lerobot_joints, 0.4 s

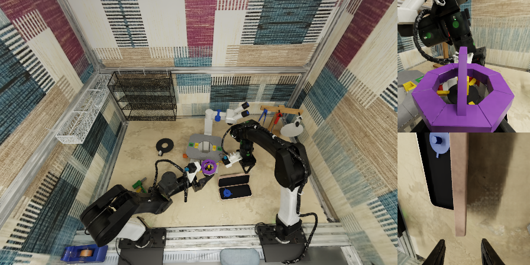R joints 22 115 94 -88 -2 -75, 279 -183 107, -33 -10 -94, 94 10 -34, 40. L joints -42 81 15 67 23 1, 228 16 189, 43 -90 0, -90 -43 0, 56. Camera -112 56 884, 63 -1 -77, -3 -100 -1
{"right_j1.pos": 22.4, "right_j2.pos": 114.9, "right_j3.pos": 94.3, "right_j4.pos": -88.0, "right_j5.pos": -1.9, "right_j6.pos": -74.6, "right_grip.pos": 43, "left_j1.pos": -41.5, "left_j2.pos": 81.4, "left_j3.pos": 14.8, "left_j4.pos": 66.7, "left_j5.pos": 23.0, "left_j6.pos": 0.8, "left_grip.pos": 60}

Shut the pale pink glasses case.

{"right_j1.pos": 22.5, "right_j2.pos": 113.6, "right_j3.pos": 89.0, "right_j4.pos": -83.8, "right_j5.pos": -2.2, "right_j6.pos": -74.3, "right_grip.pos": 41, "left_j1.pos": -41.5, "left_j2.pos": 81.4, "left_j3.pos": 14.8, "left_j4.pos": 66.7, "left_j5.pos": 23.0, "left_j6.pos": 0.8, "left_grip.pos": 53}
